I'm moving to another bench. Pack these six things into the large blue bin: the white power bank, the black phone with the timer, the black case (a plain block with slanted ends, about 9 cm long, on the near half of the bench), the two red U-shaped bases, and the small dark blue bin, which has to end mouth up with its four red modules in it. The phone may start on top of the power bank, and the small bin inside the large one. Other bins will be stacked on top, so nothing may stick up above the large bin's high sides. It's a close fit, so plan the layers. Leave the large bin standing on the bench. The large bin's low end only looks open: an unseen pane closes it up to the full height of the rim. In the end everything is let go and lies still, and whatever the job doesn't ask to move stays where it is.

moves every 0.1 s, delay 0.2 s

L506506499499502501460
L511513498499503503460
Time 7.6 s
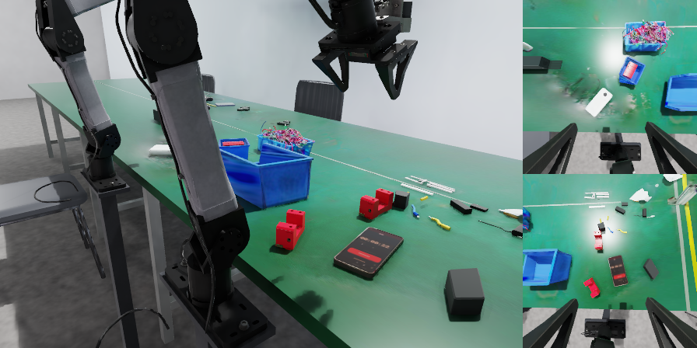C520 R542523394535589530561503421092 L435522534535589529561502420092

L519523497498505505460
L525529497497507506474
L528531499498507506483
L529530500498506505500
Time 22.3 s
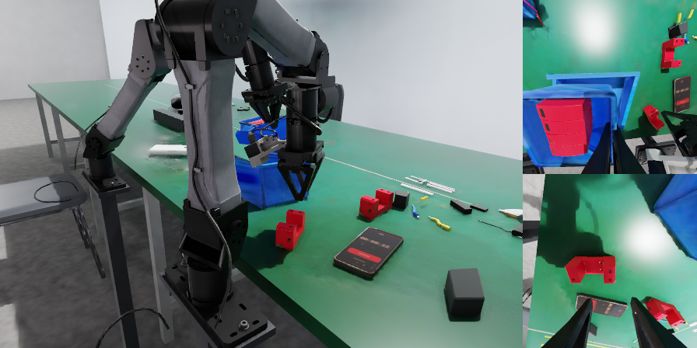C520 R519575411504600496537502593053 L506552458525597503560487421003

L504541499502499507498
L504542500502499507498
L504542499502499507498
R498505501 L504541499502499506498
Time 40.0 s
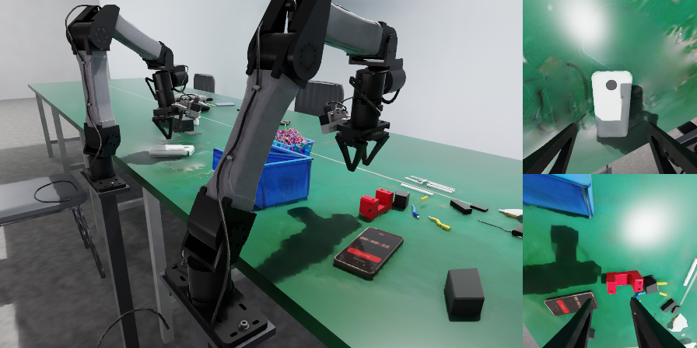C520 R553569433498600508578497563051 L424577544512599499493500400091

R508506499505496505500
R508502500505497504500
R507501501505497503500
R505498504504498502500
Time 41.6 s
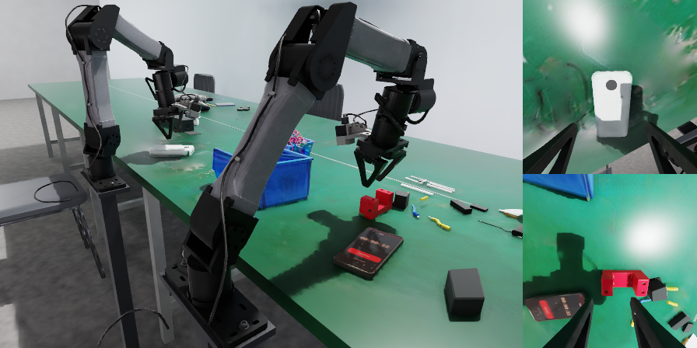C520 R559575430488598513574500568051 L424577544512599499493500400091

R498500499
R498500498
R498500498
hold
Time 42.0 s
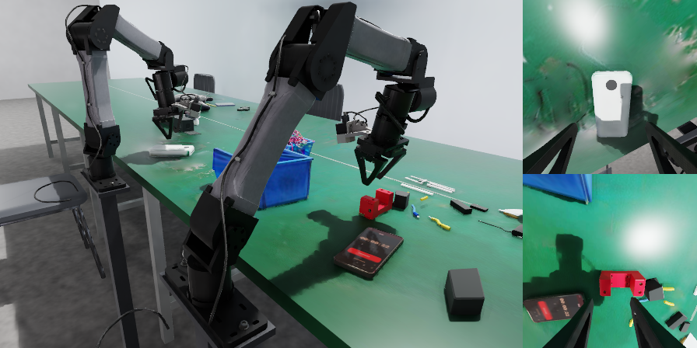C520 R559575430488598514574500568051 L424577544512599499493500400091

hold
hold
hold
R500507497499501500500
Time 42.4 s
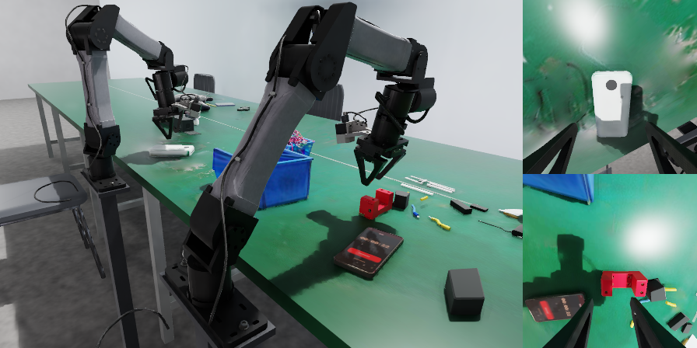C520 R559575430487598513574501568051 L424577544512599499493500400091

R499514494
R498523492499502500500
R498530492
R502526497501502498500
R506520502503502496500
R507515504503501495500
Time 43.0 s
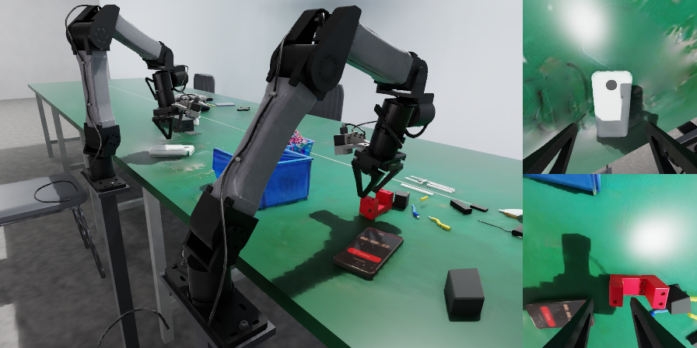C520 R557582427483598510574506567051 L424577544512599499493500400091

R505515503502501496500
R504510503502501497500
R503507502501501497500
R502506501
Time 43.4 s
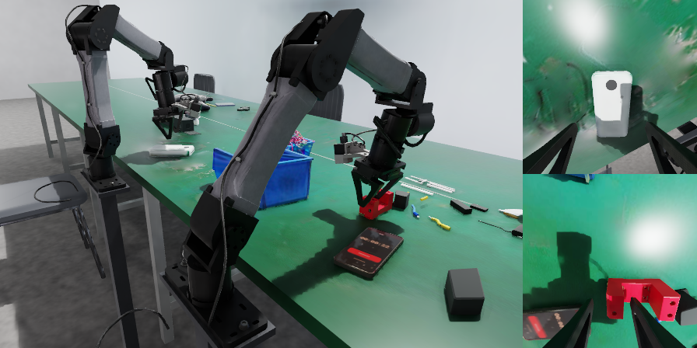C520 R558586427485598512575504566051 L424577544512599499493500400091

R501505501
R500505500
R500505500
R500503500500501499460
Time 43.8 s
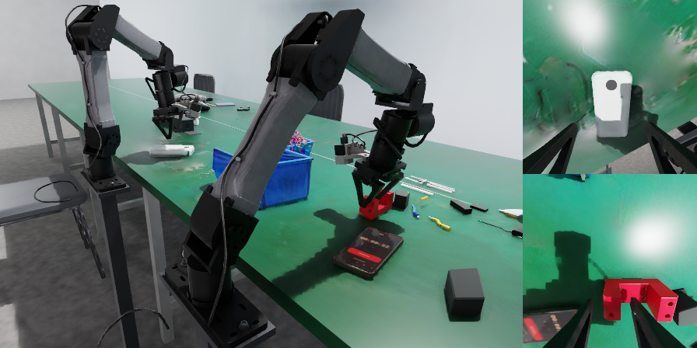C520 R558587427486598512575503566051 L424577544512599499493500400091

R502500501501501498460
R502499501501501498468
R500498500500500499479
R500499500500500499480
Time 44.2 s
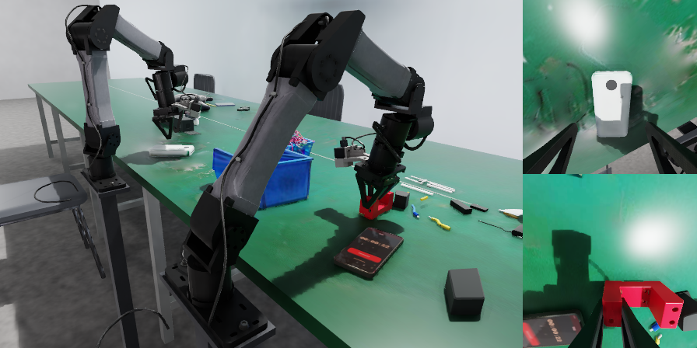C520 R558588427486598513575502566021 L424577544512599499493500400091

R500499500500500499480
R500489500
R499479500
R494466503
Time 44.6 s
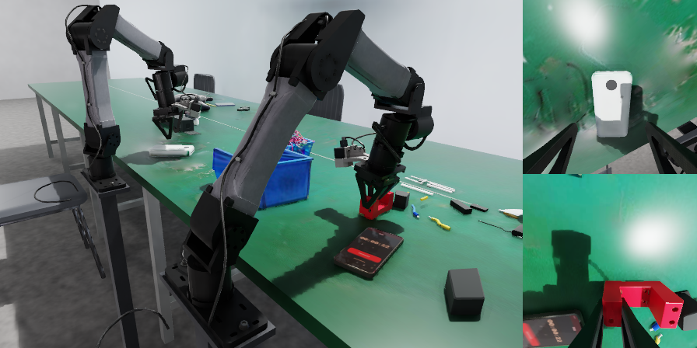C520 R558588427486598513575502566021 L424577544512599499493500400091

R489454507
R482446511
R475443516501500499490
R468444517
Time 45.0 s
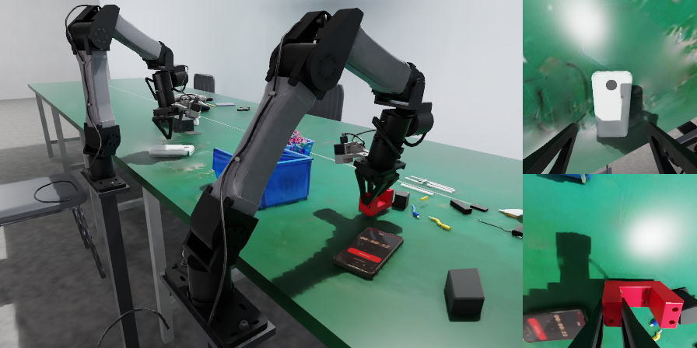C520 R557585428486598512576503565021 L424577544512599499493500400091

R467448516
R467450515
R467451514501502501490
R467451514
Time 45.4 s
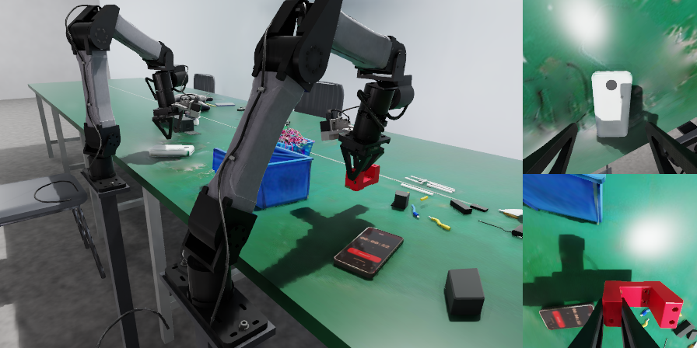C520 R549573434487598512575502566021 L424577544512599499493500400091

R465451515
R463454516501502501490
R461457517
R458463516
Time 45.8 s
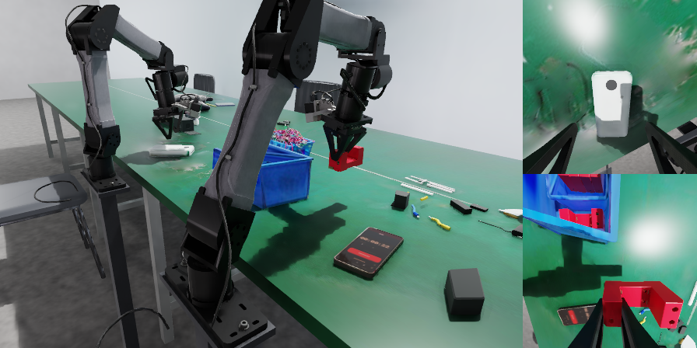C520 R540564440486598512576502565021 L424577544512599499493500400091

R458466516501502502490
R457470517502503502490
R458472519503503501490
R458478520503503501490
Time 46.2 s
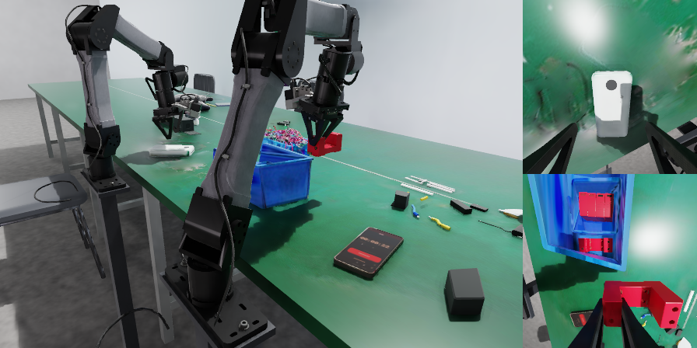C520 R529558447485598511576504565021 L424577544512599499493500400091

R458480521503503501490
R459481522504503500490
R460482524504503500490
R461484525505503500490
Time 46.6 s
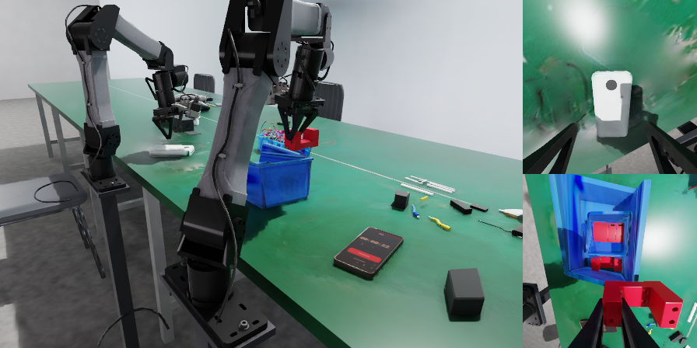C520 R515557453484598509576506564021 L424577544512599499493500400091

R463486528505503500490
R463490528505503500490
R464494531504503500490
R465499531503503501490
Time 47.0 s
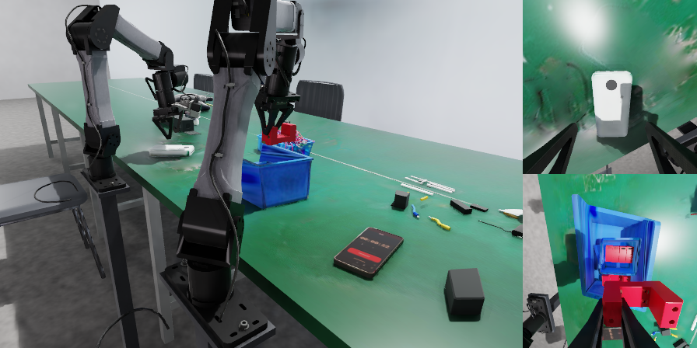C520 R502554459484598511577506564021 L424577544512599499493500400091

R469502529502503501490
R476502524502502500490
R481499521503502500490
R484498519503502500490
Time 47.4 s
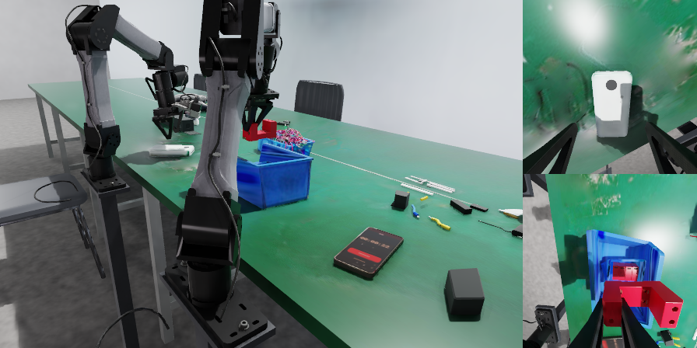C520 R491555466484598512578506563021 L424577544512599499493500400091

R486498518503501500490
R488499517
R490499515
R492499512
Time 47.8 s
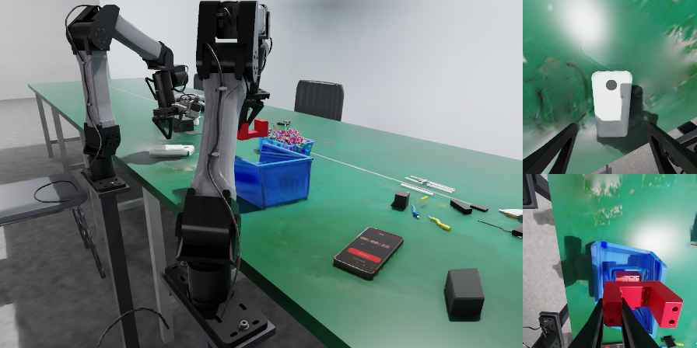C520 R486555469483598513579505562021 L424577544512599499493500400091

R492499511
R491499510
R490499511
R491499509
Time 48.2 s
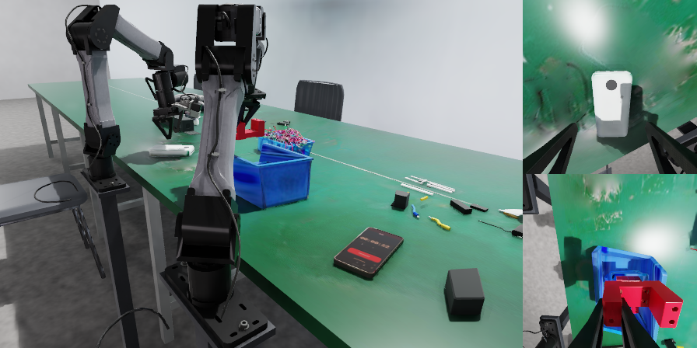C520 R484555471483598514579505561021 L424577544512599499493500400091

R494499507
R497499505
R498499505
R498499504
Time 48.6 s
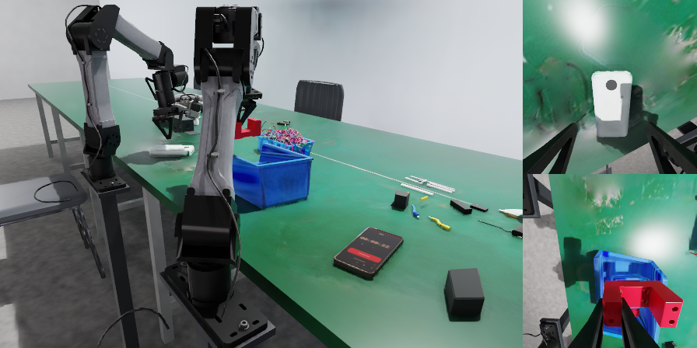C520 R482555473483597514579505561021 L424577544512599499493500400091

R498500504
R498500503
hold
hold
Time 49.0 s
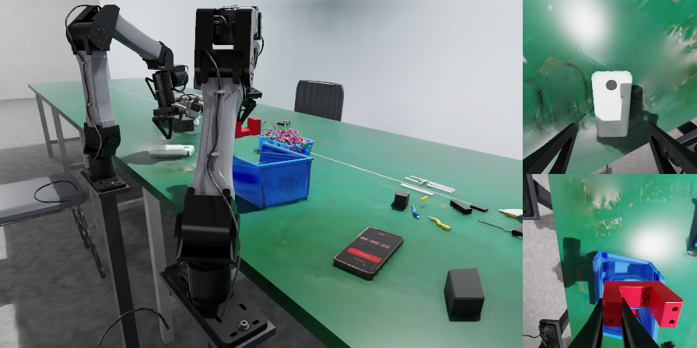C520 R481555474483597515579504561021 L424577544512599499493500400091

hold
hold
hold
hold
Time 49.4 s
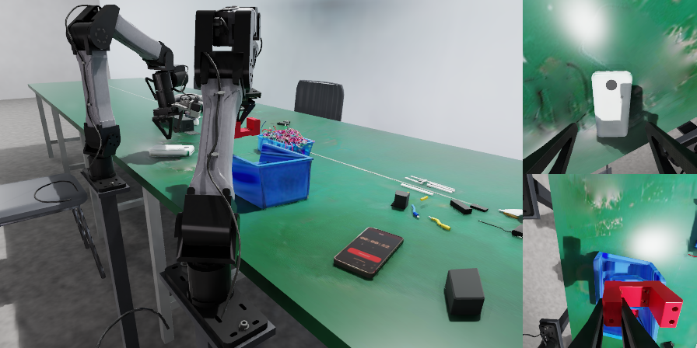C520 R481555474483598514579504562021 L424577544512599499493500400091

R500507500498501499490
R499515500496501499490
R498522500494501499490
R497527500494501499490
R497529500495501500490
R498529500496501500490
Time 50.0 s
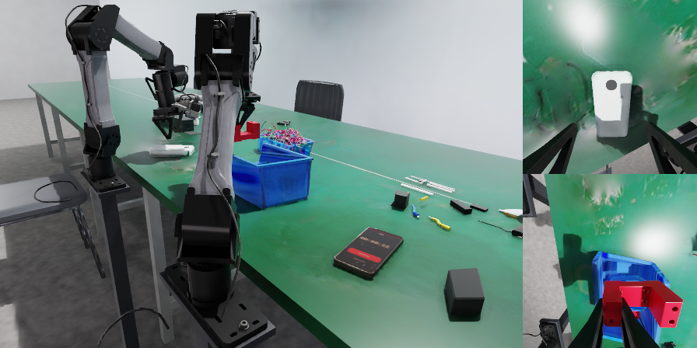C520 R481558474484598511579505561021 L424577544512599499493500400091

R499530503497500501490
R499529505
R499530505498500501490
R500530503
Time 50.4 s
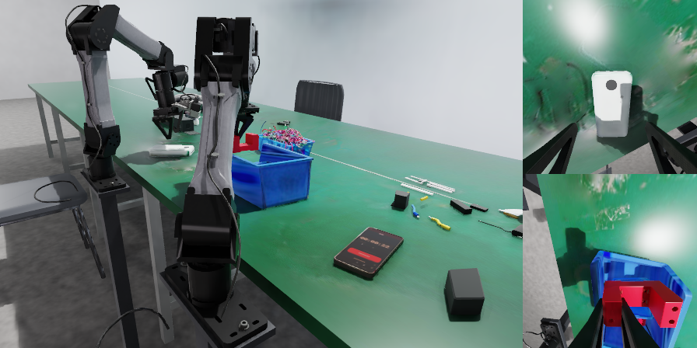C520 R480565473484599506579509561021 L424577544512599499493500400091

R500528504498500500490
R501528502497501500490
R502527502
R502527500497501499490
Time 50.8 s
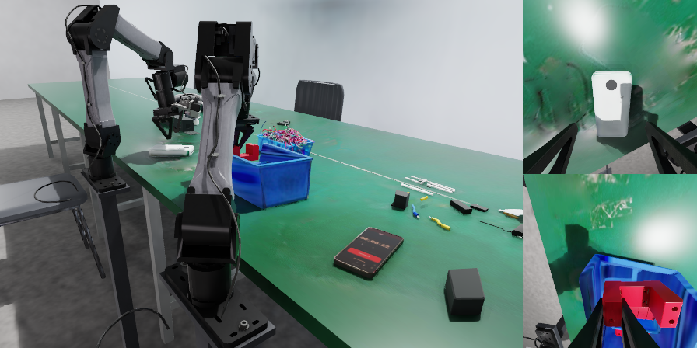C520 R480572474484599503579510561021 L424577544512599499493500400091

R502521501
R502519501498500499490
R502518501
R502519500498500500490
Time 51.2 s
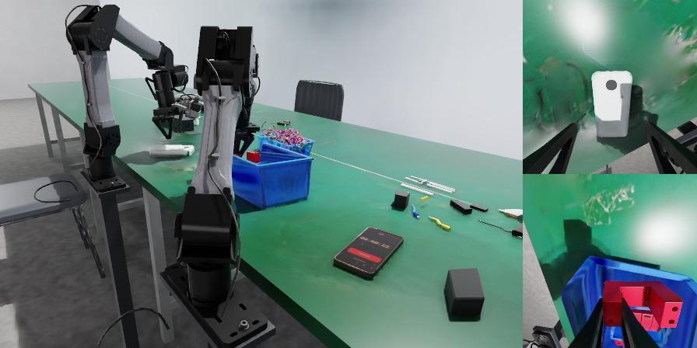C520 R481578474486599501579511560021 L424577544512599499493500400091

R501518500
R501519500498500500490
R501519500
R501519500498500500490
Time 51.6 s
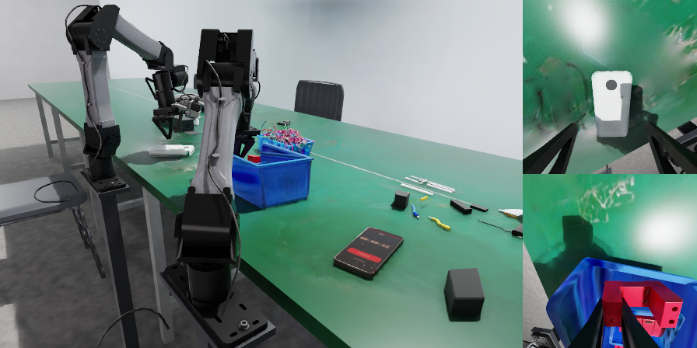C520 R481580474487599499580511559021 L424577544512599499493500400091

R501516500
R500513500
R500510500
R500508500
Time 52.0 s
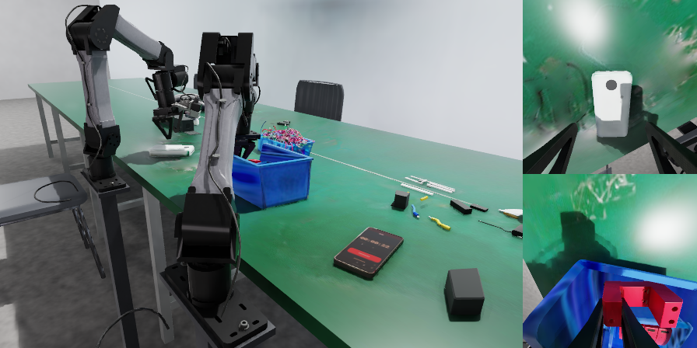C520 R481583474487599497580512559021 L424577544512599499493500400091

R500508500
R500508500
R500507500
R500504501
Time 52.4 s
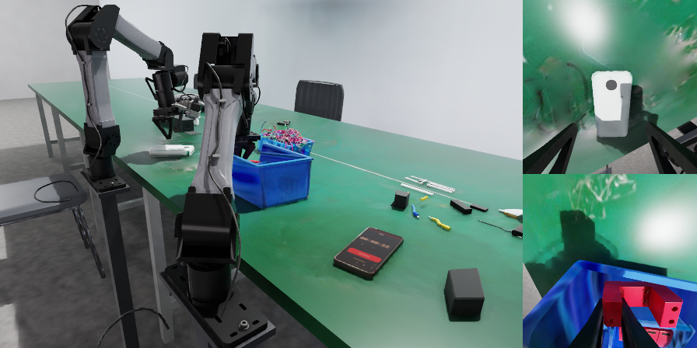C520 R482584474487599497580512558021 L424577544512599499493500400091

R499502501
hold
hold
R499501500500499501514
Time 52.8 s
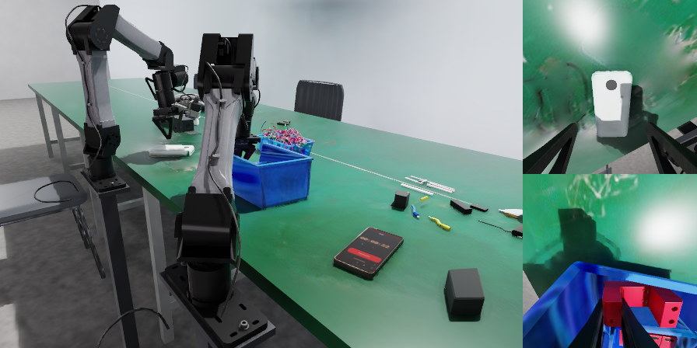C520 R482585474488599497580512558021 L424577544512599499493500400091

R499501500500499501509
R499501500500499501507
R500501497
R500501496
R500501496
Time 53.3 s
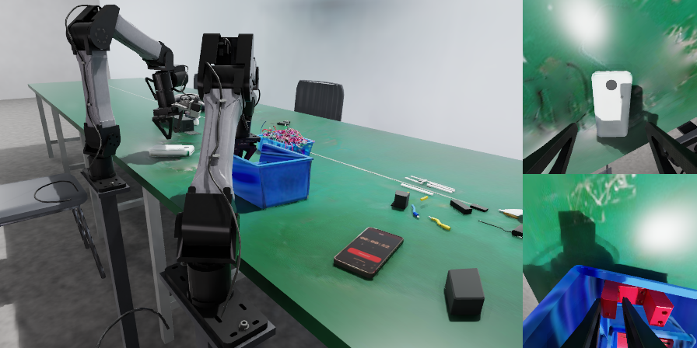C520 R481585475487599499579511560030 L424577544512599499493500400091

R500501496
R501501496
R501501496
R499491497500501500500
R497482498502501501500
R496471498504500502500
R495459499506500503500
R496447500508500502500
R497434502511500501500
R502424500512502500540
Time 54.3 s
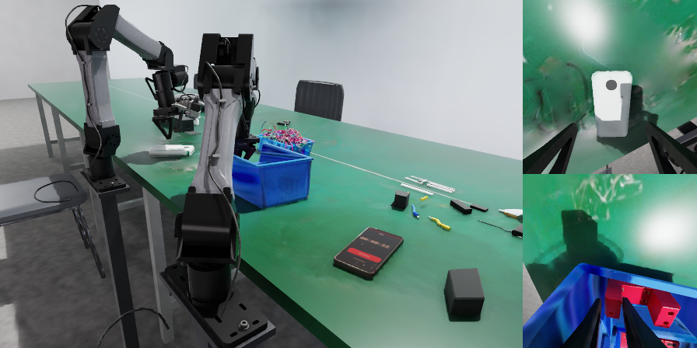C520 R480585473485599496579514560030 L424577544512599499493500400091

R506421495512503499540
R514434482508508499540
R519449469504512499523
R525463460500516499514
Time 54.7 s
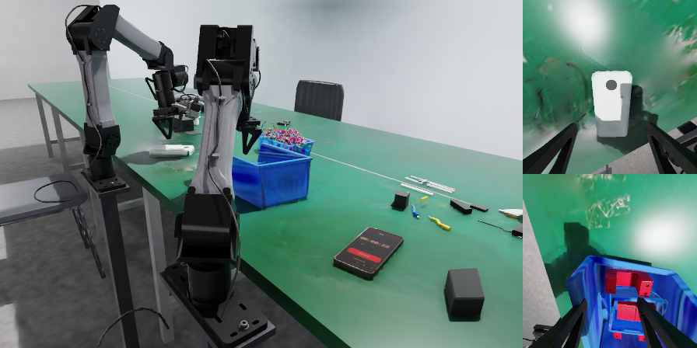C520 R481572475485599504579509560073 L424577544512599499493500400091

R529473461500517499500
R531478465501518498500
R532480467502518498500
R532479471504519496500
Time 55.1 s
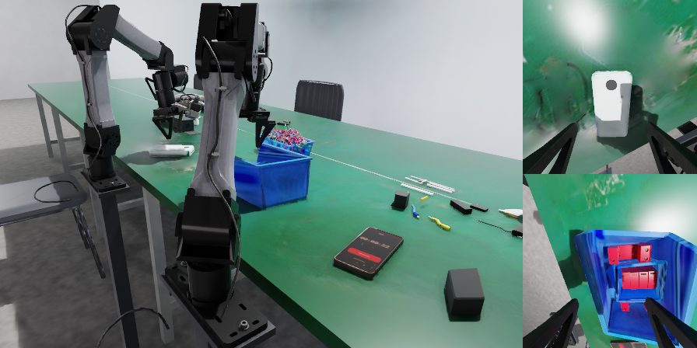C520 R488566462485599501586512549091 L424577544512599499493500400091

R533478474506519495500
R534478474506518495500
R535479474506518494500
R535481473505518494500
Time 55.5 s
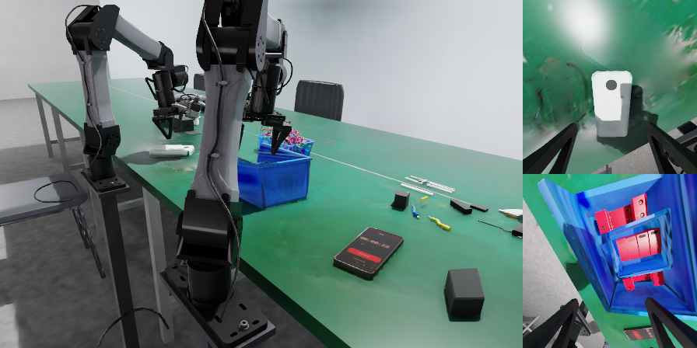C520 R496565450485599498593515533091 L424577544512599499493500400091

R535483472504518493500
R535485472504518493500
R535486471504518493500
R535488471503518492500
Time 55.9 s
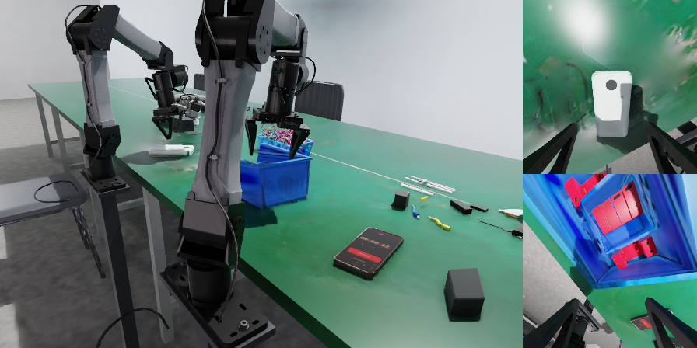C520 R506564440485599499598515515091 L424577544512599499493500400091

R535490471503517492500
R534492471503517492500
R535494470503517492500
R535496470503518491500
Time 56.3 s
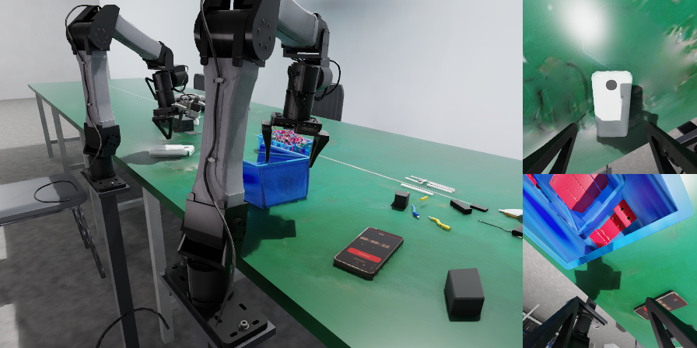C520 R516566428486599498599514495091 L424577544512599499493500400091

R535498471503517490500
R534500472502517490500
R535501473502517490500
R536502473502517490500
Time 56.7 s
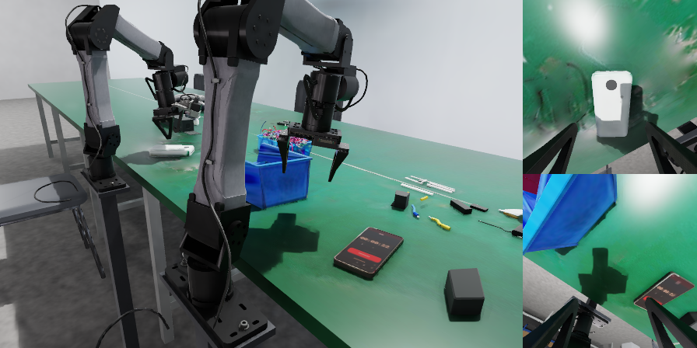C520 R524569419487599498597513480091 L424577544512599499493500400091

R536502472502517490500
R536502472502517489500
R536502472501517489500
R535502474501516488500
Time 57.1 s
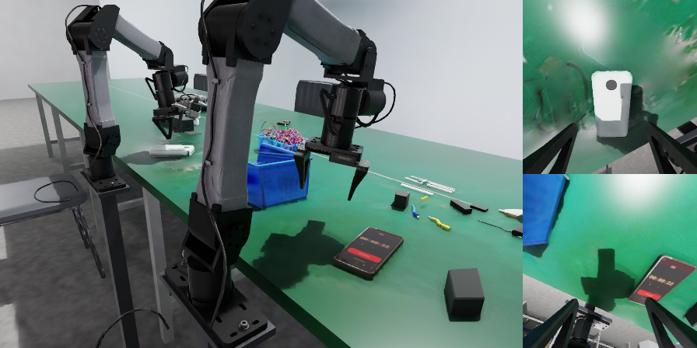C520 R532574409487599498592511463091 L424577544512599499493500400091

R533500476501514489500
R529499481501512489500
R526497484500510490500
R522498487500509491500
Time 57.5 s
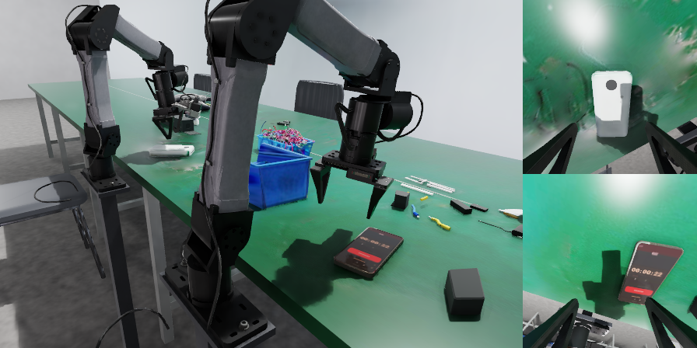C520 R539578400490599500585509449091 L424577544512599499493500400091

R520498488500508492500
R518498488499507493500
R516498489499506493500
R514497492499505494500
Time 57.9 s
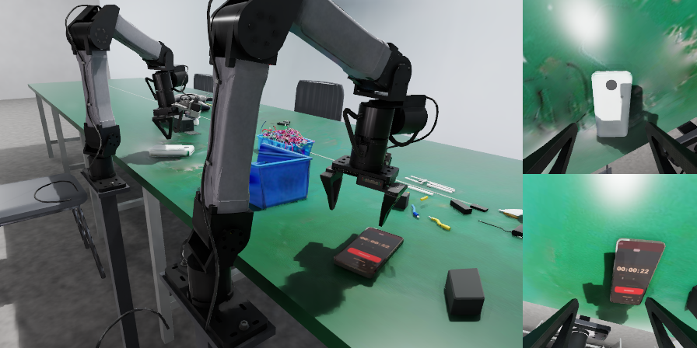C520 R544579397493600501581507442091 L424577544512599499493500400091

R513498492499505494500
R514499492498505494500
R514500490498506494500
R513500491498505495500
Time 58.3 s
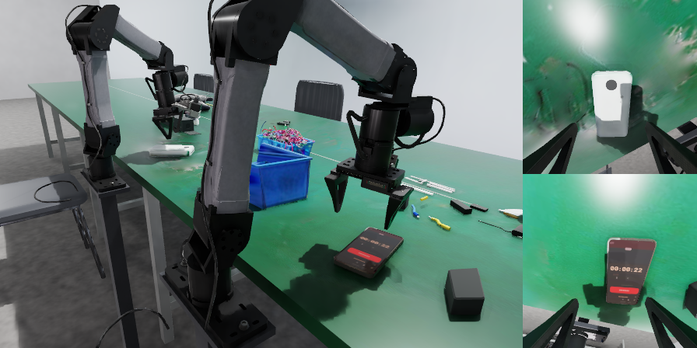C520 R545580395494600501580506440091 L424577544512599499493500400091

R511499493498504495500
R510498495498503495500
R509497496499503495500
R509497496499503495500
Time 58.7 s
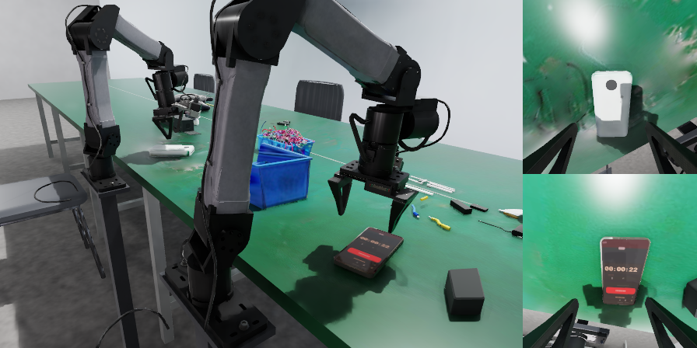C520 R547581393495600501578505438091 L424577544512599499493500400091

R508497496498503495500
R507496497499502496500
R505496498499501497500
R503496499
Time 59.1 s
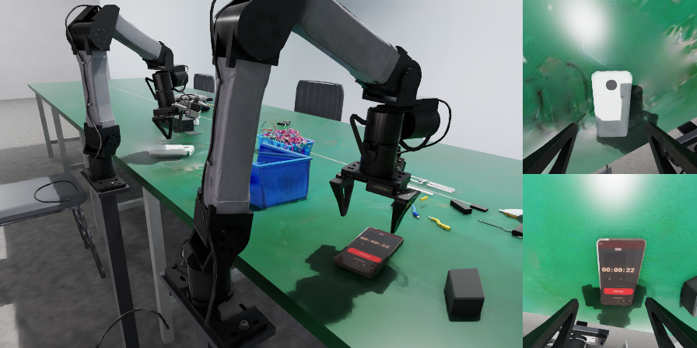C520 R548581393497600500577503437091 L424577544512599499493500400091

R503497499
R502497500
R502497501
R501497501
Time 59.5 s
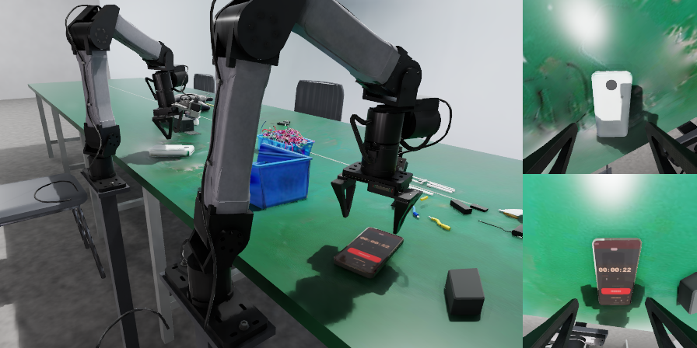C520 R549581392498600499577501436091 L424577544512599499493500400091

R501497501
R501497501
R501497501
R501497501
R501497501
R501497501
R501497501
R500498501
R500498501
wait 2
